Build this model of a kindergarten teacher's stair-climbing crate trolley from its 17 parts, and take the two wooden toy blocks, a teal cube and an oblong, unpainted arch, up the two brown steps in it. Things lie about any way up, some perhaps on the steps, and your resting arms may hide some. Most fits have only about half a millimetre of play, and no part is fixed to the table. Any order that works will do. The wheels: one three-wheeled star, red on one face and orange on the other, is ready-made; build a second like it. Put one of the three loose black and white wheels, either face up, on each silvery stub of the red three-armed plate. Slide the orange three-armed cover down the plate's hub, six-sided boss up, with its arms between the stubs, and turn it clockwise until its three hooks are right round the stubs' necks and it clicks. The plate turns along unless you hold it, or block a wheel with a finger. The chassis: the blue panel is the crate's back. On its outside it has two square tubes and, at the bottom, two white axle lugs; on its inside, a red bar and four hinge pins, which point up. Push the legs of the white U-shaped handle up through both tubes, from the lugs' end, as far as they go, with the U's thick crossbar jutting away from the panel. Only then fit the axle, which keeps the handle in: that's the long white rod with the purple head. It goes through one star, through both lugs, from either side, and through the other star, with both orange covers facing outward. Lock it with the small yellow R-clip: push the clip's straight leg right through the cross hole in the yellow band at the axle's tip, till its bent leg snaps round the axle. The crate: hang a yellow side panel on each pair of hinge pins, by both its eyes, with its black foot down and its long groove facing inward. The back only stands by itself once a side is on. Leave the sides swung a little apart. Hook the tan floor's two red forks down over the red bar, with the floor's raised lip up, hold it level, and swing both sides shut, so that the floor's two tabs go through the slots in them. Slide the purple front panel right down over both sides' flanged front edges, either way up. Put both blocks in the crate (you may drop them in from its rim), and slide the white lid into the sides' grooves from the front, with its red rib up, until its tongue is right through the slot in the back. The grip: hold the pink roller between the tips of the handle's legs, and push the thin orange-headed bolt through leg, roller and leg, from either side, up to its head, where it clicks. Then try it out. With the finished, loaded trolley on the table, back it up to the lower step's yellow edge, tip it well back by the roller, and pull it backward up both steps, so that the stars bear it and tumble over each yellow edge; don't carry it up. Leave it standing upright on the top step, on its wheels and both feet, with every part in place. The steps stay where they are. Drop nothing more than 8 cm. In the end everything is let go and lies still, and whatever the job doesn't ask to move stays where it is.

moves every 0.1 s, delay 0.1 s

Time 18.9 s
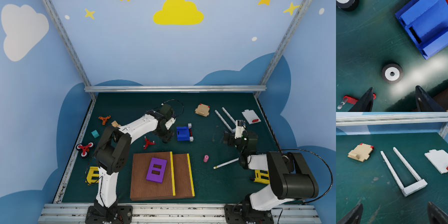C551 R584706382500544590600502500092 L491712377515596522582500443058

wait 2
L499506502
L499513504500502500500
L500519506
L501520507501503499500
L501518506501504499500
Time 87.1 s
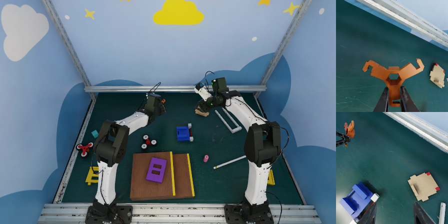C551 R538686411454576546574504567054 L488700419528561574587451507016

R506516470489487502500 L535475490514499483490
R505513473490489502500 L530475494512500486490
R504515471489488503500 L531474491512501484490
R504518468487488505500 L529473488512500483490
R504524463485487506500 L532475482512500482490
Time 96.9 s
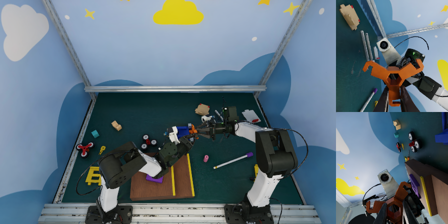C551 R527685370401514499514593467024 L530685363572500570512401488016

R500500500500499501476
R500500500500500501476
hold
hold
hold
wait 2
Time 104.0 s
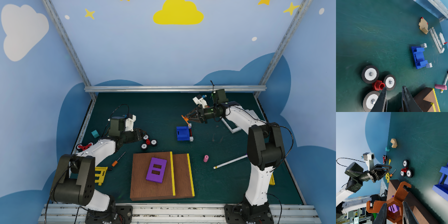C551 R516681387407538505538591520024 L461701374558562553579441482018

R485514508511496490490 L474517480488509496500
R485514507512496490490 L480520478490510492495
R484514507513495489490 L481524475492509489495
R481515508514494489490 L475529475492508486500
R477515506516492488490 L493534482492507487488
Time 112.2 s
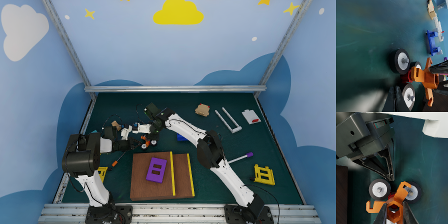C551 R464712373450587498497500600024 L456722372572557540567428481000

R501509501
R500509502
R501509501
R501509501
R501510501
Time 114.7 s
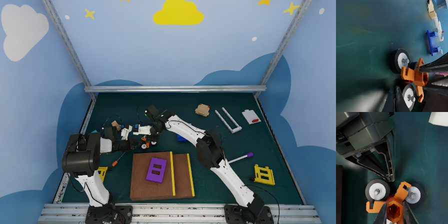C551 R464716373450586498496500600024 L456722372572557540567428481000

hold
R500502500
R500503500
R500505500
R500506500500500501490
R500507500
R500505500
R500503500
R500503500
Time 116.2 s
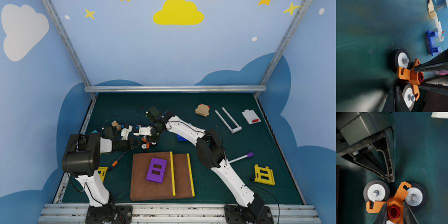C551 R464718373448586498496500600024 L456722372572557540567428481000

R501503499
R501502500
R501502500
R501502500
R501502500
R499502499500503499490
R499502498500506500490
R499502499500511500490
R500502501500516500490
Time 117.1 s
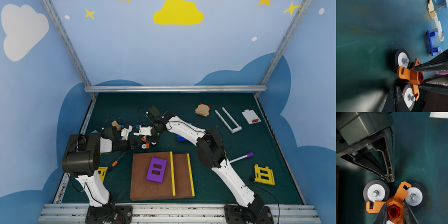C551 R464718373447585499498500600024 L456722372572557540567428481000

R500502501499520499490
R500502501499522499490
R500502501499524499490
R500502501498524499490
R500502501498524500490
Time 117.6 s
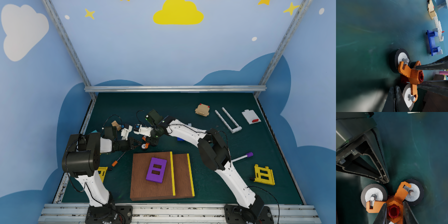C551 R464718374449585512520499598024 L456722372572557540567428481000

R500502501498524500490
R500502501499525500490
R500502501498525500490
R500502500499525500490
R501502500499524500490
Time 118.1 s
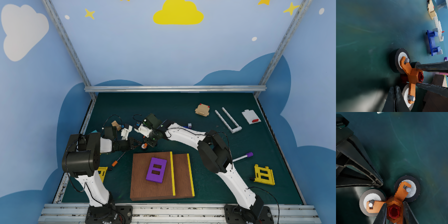C551 R464718374454585524545499589024 L456722372572557540567428481000

R501502500499523501490
R501502500499521501490
R501502499499515501490
R500502499499510500490
R500502499499507500490
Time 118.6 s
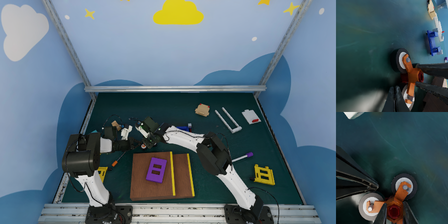C551 R464718374460585534564499577024 L456722372572557540568429481000

R500502500499505500490
R499502500499504500490
R499502499499503500490
hold
hold
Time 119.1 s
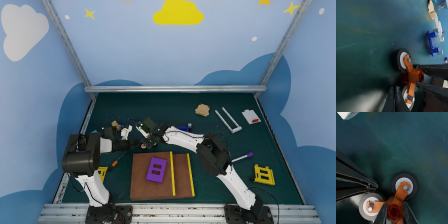C551 R464718374462585535567500574024 L455722372571557541568429481000

hold
hold
hold
R498501500
R498501500
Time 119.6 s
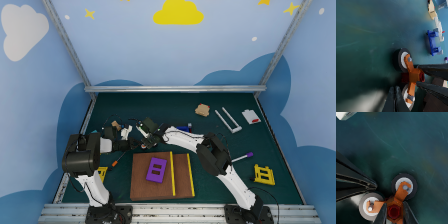C551 R465718374462586535568500573024 L455722372571557540568429482000

R498501500
R499501500
R500500500500500500490
R500500500500500500514
R500500500500500500509
R500500500500500500507
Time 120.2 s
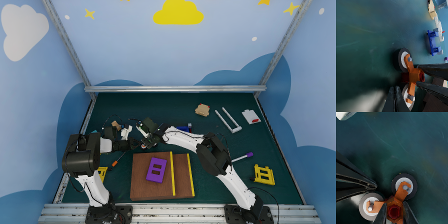C551 R465718374463586535568500573030 L456722372572557540567428482000

R500498500 L499499502
R500497500 L499500502
R500497500 L499500502
R500498500 L499500502
R500498500 L499499502
R501498500 L499500502
R501498500 L499500502
R501498500 L499499502
R502495499 L499500502
R503492498 L499500502
R505488496 L499499502
R507485495 L499500502
R509479492 L499500502
R510473491 L499501502
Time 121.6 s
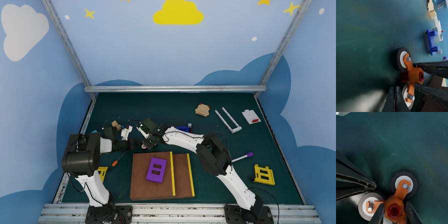C551 R465718373463586534568500573033 L456722372572557539567428482000

R507474493 L494498500
R504476496 L490495498500499501500
R503482497 L487492495
R503488497 L486490494
R503488497 L487488495
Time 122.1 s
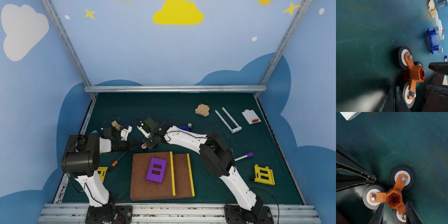C551 R467715372463586534568500573033 L454722371571558540568429482000

R503488497 L491490495
R502488498 L493490495
R500490499 L492489495
R500495500 L491488496
L491487496
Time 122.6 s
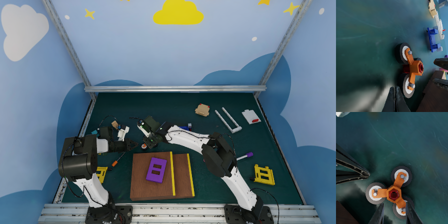C551 R467711372462586535568500573033 L451720369571559540569430482000

R501502500 L494489497
R500502500 L496491498
L498492499
L497492500
L497492500
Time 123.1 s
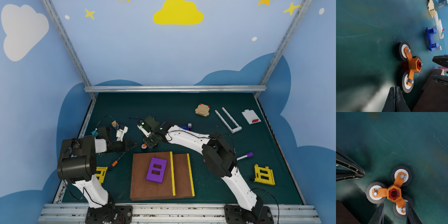C551 R468711371462586535568500573033 L450719368571559539569430482000

L497492500
L498493501
L499496500
hold
hold
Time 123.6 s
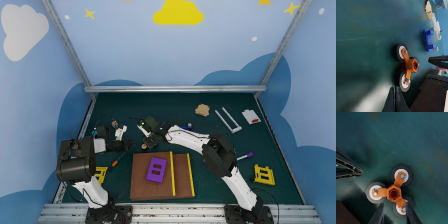C551 R468711371462586535568500573033 L449717369572557540568429482000

hold
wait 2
R511492504500502500500
R523483507500504500500
R523482507500504500500
R531477514500506501500
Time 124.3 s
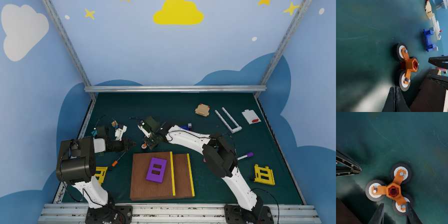C551 R470710371464587534569500573033 L449717368572557540567428482000

R536476521501508501500
R543480523500509500500
R546483523500510500500 L503493502502502501500
R546485522500510500500 L505485504503504502500
R546487520500510500500 L508478505504506502500
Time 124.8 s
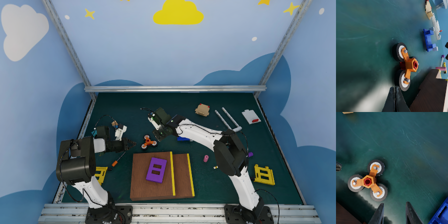C551 R484703379467586539576500565033 L449716369572557540568429481000

R535489515500508500500 L507481504504506502500
R536490515500508500500 L511486502504508502500
R538491515500508501500 L516492500503510502500
R545491516500509500500 L519491501505512503500
R538491515501508501500 L516492502505510502500
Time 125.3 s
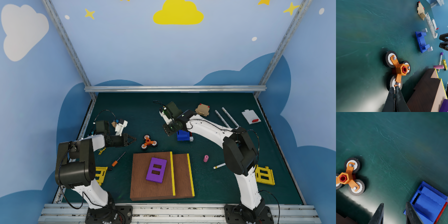C551 R499701385473587541583499556033 L452709372573557538568433469000

R537490514501508501500 L515495502505511502500
R538491512501508501500 L516496502506512503500
R543492513501509501500 L519496504507514503500
R537492512501508501500 L517500502505511502500
R537491512502508501500 L518504501504512502500
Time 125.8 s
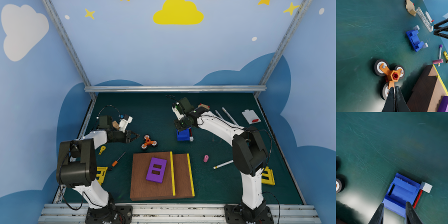C551 R514699389478587544589499546033 L456704375576555535565441453000

R538492510502508501500 L518506500505512502500
R544493510502510501500 L521505503506514503500
R536493510502508502500 L517505502505511502500
R536492510503508502500 L519505503506512502514
R537493509503508502500 L521507502507514502507
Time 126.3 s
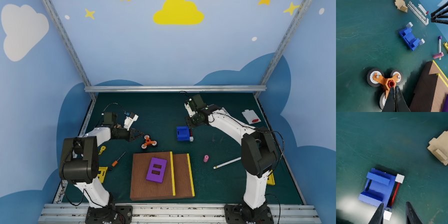C551 R528698392483587546593499536033 L461703376578555531560448439004

R535494508503508502500 L522507503507514502500
R525493508503506502500 L526507503509517502500
R511494506503503502500 L528507504511518503505
R503495504503501502500 L532508504513520503508
R502496503 L535509503514521503507
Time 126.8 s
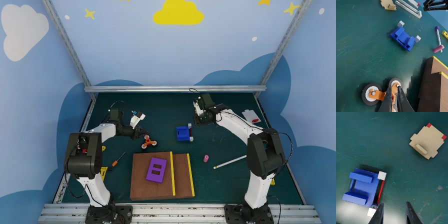C551 R537697393486587547595499530033 L469703379581553523548461421011

R501496503 L536511502515522502506
R501496503 L537512502515522502500
R501496503 L538513501516522502505
R501496502 L540514500516521501500
R501498502 L542515499515520501505
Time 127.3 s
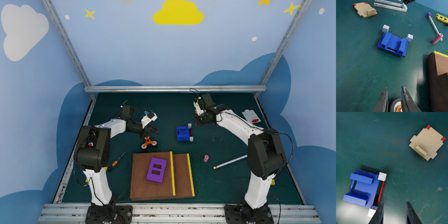C551 R536696393485586549596500530033 L483705381584552512526481405019

L541516500514518500500
L535515501512515500500
L530514501510511499509
L525514501507508499509
L522513501505506499505
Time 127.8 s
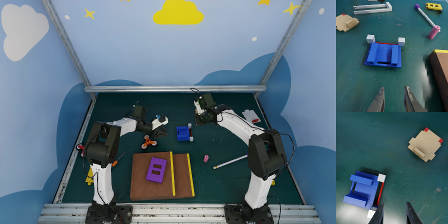C551 R537696394485585550596500529033 L494708380586551505509495400031

L520513502503505499500
L517512502502504500500
L516512501502503500500
L515512500502503500500
L515513500
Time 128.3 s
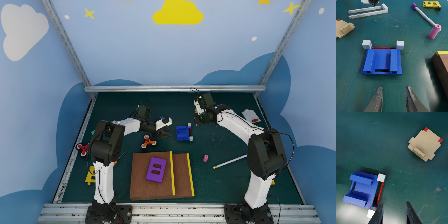C551 R537696394485585550596500529033 L499709381586550503504499400031

L514514500
L511513500
L509512501
L507511501
L506511501
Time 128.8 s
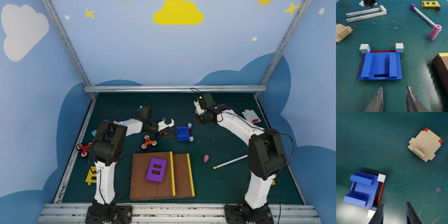C551 R537696394485585550596500529033 L501710380587550503502501400031

L506512501
L506512500
L505510500
L503506501
L501502502
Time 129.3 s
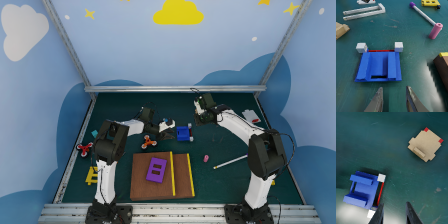C551 R537696394485585550596500529033 L503713380587550501502499400031

L500501503
L499501502
hold
hold
hold
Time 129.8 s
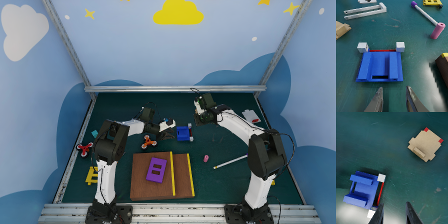C551 R537696394485585550596500529033 L503713381586550502503500400031

hold
L506504500
L512507500
L517509500
L517508500501501500500
L514505502
L511503504
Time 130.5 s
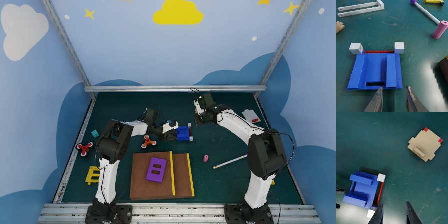C551 R537696394485585550596500529033 L507716380586551500501499400031

L509502504
L509503503
L507501502
L507501502
L507501502
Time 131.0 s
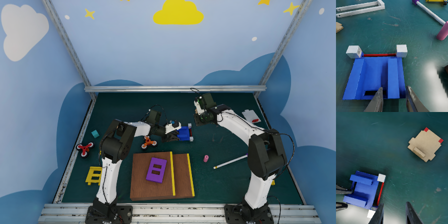C551 R537696394485585550596500529033 L510718380586551501502499400031

L507502502
L505502501
L503500501
L502500500
hold
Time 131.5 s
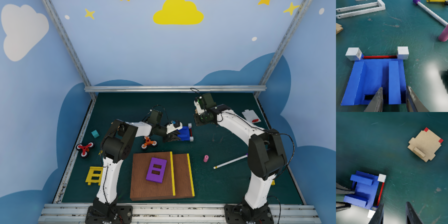C551 R537696394485585550596500529033 L512718381586551502502500400031

hold
hold
hold
L500500500500500500488
L500501500500500500488
L500500500500500500493
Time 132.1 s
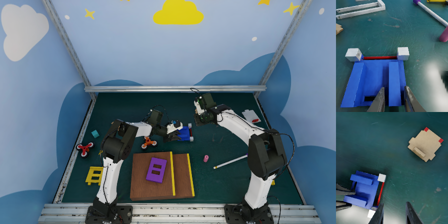C551 R537696394485586550596500529033 L512718381586551502502500400020

hold
hold
hold
L500500500500500500481
L500500500500500500481
L500500499500500500486
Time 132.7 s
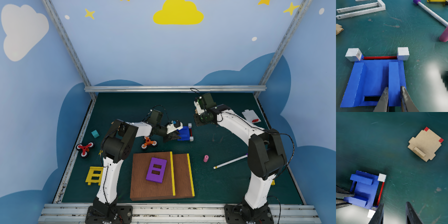C551 R537696394485586550596500529033 L512718381586551502502500400015

L500500499500500500486
L500500499500500500486
L499494499
L498487499
L498480499
L498473499
L498473499
L499474499
L499475501
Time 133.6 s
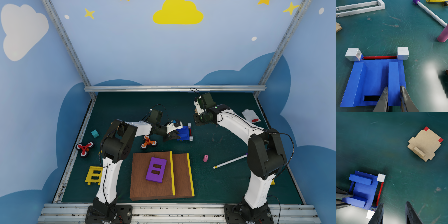C551 R537696394485586550596500529033 L512718380585552501502498400015

L500476502
L500476502
L500476502503500498490
L501478503503500498490
L501483503503500498490
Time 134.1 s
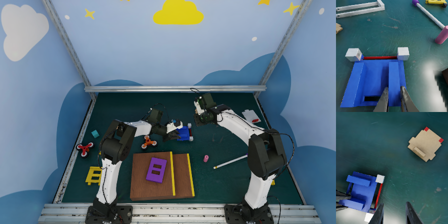C551 R537696394485586550596500529033 L512714380585552501502498400015

L501492503
hold
L500502500
L500502500
L500502500
L500502499
L500502499
L500502499
L500502499
L500502499
L500502499
R508501502498505500500 L500502499
R516503504496511501500
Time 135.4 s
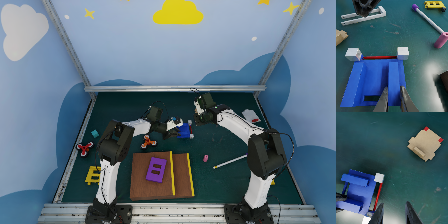C551 R537696394485586549596500529033 L512711381586551502502500400015

R525503507494518502500 L500502499
R530501510494522504500
R533498510495525504500
R535499508495526503500 L501502499
R535500507494527502500
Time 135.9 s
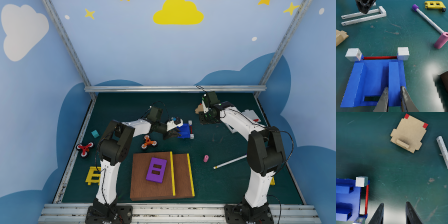C551 R547699396492589544600505507033 L512711381586551502502500400015

R536500506494527502500
R537501504494528501500
R539501502494528501500
R539501501494528500500
R539501500495528500500
